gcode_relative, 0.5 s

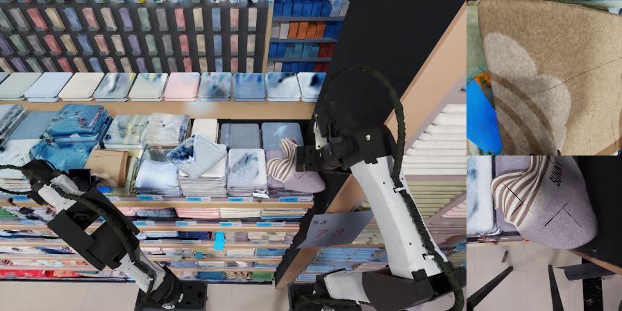R 281 -179 551, 48 -2 -88, -2 -100 1, 93. L 313 518 400, 70 1 -71, 71 2 70, 9. Camera -122 37 1072, 63 2 -77, 3 -100 0

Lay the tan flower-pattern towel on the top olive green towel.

T2 G91 G1 X-0.2 Y-0.3 Z0.4 A0.0 B0.0 C0.0 S0.5
